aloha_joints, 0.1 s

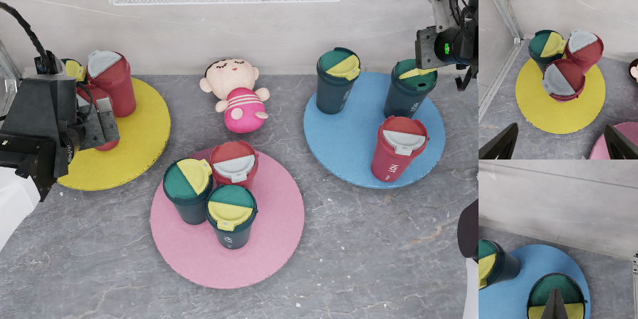R joints -5 137 144 -52 -13 -13, 617 -320 233, 71 16 -69, 22 -98 0, 0. L joints -9 90 77 -32 -18 -17, 445 289 236, 72 19 -67, 27 -96 1, 93. Camera -4 -6 866, 51 3 -86, 1 -100 -2
[-0.159, 1.567, 1.347, -0.551, -0.315, -0.297, 1.00, -0.090, 2.387, 2.509, -0.902, -0.234, -0.223, 0.00]

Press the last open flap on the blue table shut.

[-0.159, 1.567, 1.347, -0.551, -0.315, -0.297, 1.00, -0.100, 2.310, 2.380, -0.805, -0.237, -0.223, 0.00]
